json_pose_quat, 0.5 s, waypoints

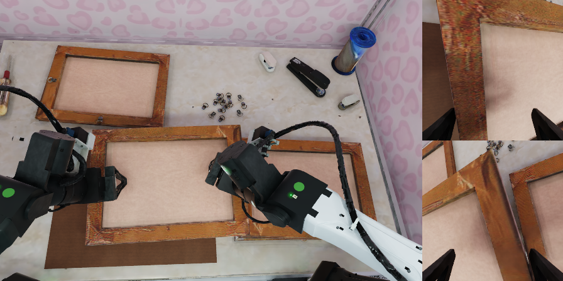R 248 -105 164, 53 19 -83, -25 -90 -36, 91. L 231 168 149, 34 -42 -84, -6 -90 42, 91. Camera -8 11 863, 43 -10 -90, -4 -100 9
{"right": {"position": [0.248, -0.105, 0.164], "rotation": [0.147, -0.940, 0.173, -0.254], "gripper": 0.091}, "left": {"position": [0.231, 0.168, 0.149], "rotation": [0.219, 0.960, 0.009, 0.176], "gripper": 0.091}}

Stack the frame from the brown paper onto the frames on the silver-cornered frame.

{"right": {"position": [0.248, -0.155, 0.204], "rotation": [0.242, -0.925, 0.139, -0.258], "gripper": 0.090}, "left": {"position": [0.235, 0.032, 0.189], "rotation": [0.265, 0.950, 0.005, 0.163], "gripper": 0.090}}
